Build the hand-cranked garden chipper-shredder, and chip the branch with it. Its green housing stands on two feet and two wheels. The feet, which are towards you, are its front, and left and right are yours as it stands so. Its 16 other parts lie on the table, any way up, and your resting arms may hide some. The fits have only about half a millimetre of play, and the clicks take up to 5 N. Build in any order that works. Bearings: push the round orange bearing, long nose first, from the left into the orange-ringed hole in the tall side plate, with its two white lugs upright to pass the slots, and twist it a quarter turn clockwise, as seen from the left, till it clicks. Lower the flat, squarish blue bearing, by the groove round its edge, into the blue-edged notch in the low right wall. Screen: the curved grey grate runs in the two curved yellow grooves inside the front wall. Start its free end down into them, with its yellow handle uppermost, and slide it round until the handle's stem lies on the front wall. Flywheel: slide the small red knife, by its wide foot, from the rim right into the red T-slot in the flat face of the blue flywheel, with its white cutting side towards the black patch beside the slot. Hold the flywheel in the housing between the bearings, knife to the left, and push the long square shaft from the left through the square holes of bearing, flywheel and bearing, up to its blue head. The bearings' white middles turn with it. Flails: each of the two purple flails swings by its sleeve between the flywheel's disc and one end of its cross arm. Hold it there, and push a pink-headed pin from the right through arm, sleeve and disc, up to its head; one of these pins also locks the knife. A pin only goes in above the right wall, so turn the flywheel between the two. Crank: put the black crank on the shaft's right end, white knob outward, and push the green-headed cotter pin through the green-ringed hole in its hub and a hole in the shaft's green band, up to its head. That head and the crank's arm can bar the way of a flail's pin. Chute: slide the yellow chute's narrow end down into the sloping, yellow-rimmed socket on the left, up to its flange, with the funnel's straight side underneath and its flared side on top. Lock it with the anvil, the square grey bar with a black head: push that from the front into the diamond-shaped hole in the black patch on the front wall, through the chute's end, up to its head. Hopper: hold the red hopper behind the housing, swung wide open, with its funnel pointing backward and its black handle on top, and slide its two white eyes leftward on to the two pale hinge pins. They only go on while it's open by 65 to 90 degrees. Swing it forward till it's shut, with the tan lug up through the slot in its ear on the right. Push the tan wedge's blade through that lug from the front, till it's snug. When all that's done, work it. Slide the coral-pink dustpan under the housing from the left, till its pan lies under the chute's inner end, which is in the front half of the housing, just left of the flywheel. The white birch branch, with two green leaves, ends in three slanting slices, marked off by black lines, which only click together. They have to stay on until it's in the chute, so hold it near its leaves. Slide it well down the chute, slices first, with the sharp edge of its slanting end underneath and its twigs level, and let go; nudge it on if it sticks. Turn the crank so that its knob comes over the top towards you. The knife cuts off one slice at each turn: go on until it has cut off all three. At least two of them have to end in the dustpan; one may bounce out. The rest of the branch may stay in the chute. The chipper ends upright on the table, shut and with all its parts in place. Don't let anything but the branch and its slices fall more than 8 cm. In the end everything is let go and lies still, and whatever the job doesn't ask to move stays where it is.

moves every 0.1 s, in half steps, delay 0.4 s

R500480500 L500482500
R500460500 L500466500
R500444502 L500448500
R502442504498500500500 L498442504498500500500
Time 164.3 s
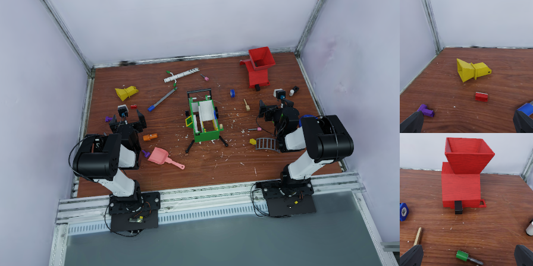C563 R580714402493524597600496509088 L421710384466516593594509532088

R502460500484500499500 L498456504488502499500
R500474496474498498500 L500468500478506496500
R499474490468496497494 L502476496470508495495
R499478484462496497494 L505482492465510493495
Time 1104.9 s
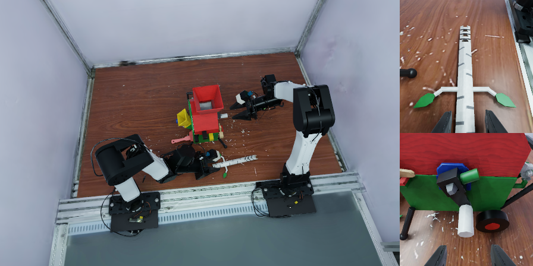C563 R535715384408538489487498599041 L520731331586548518521499402031

R495504493493500505500 L509494507502496496500
R498504496 L509494507504496496500
L507494507502498496500
L507494509502498496500
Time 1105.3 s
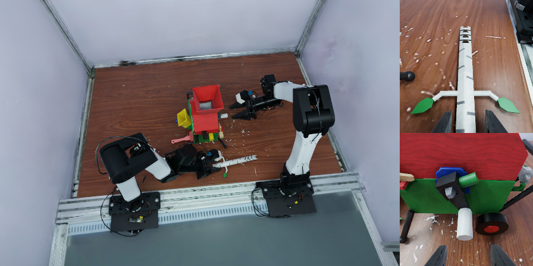C563 R534714383407535488487499599041 L521732332586548518521499402031

L507496507
L505496507
L502498504
hold
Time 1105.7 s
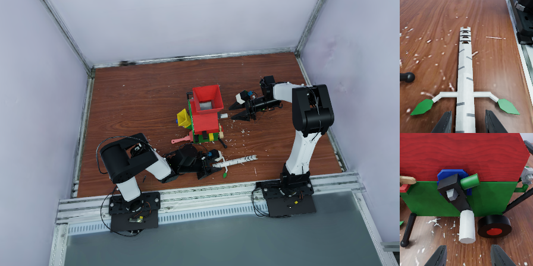C563 R533714383407533488487501599041 L522731332586548519521500402031

hold
hold
hold
L502508500500500500496
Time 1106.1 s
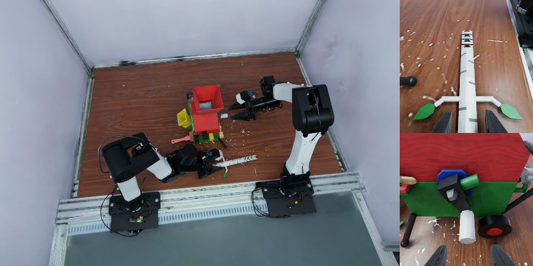C563 R533714383407533488487501599041 L523731333586547520522500402031

L504514500
L506516503
L508510503
L512504503
L512504503
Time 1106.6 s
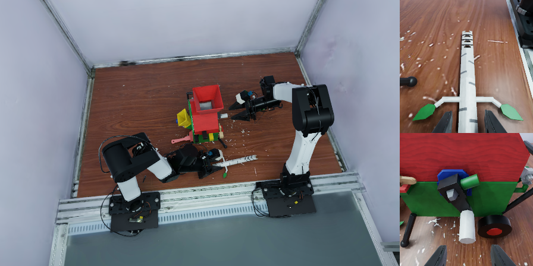C563 R533714383407533488487501599041 L523732333586547520522500402029

L512506501
L508504499
L504504496
L500504496
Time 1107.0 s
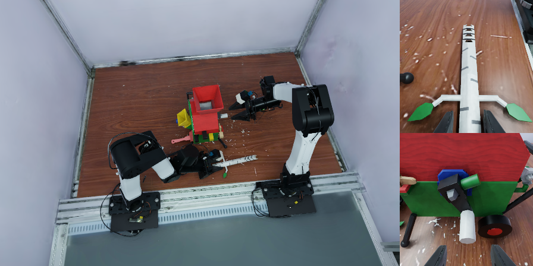C563 R533714383407533488487501599041 L524735333586547520522500403028

L498504496
L498504496
L498504496
L498504496
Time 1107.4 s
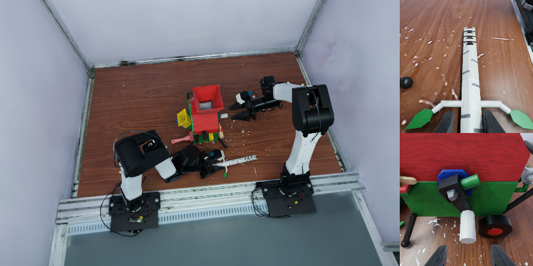C563 R533714383407533488487501599041 L525735334586546520523501403028

L498504496
L498504496
L498504498
L498502498
L496504498
L498504498
L498504498
L496504498
L496502500
L498502500
L496504498
L496504498
L496504498500500500495
L496504498500500500495
L498504498
L498504500
L498504500
L498504500
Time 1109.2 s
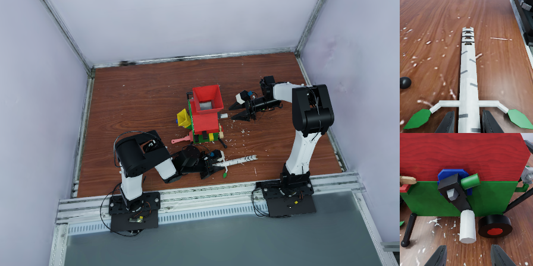C563 R533714383407534488487501599041 L525735333587546520522501402024

L498504500
L498504500
L498504500
L498504500
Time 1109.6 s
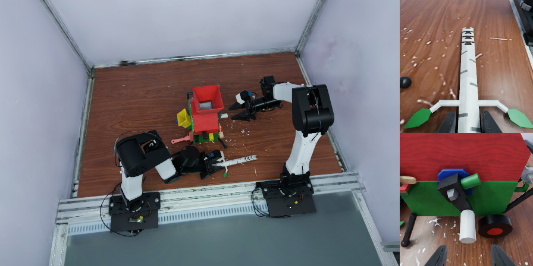C563 R533714383407534488487501599041 L525735333587545520522501402024

L498504500
L498504498
L498504498
L498504498
hold
L498504498
L498504498
L498504500500500502495
L498504498500500502495
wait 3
L498504500
